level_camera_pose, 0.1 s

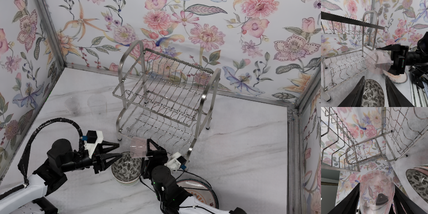R -45 983 550, -33 12 94, -26 94 -21, 63. L -148 973 535, 95 7 30, 31 -17 -94, 43. Camera 1204, 0 80 59, 100 0 0
R489746388467512594474594479063 L463743384595507530531483406043

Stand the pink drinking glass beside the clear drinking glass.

R487746387466512593475594479058 L463743384595507530531483406044
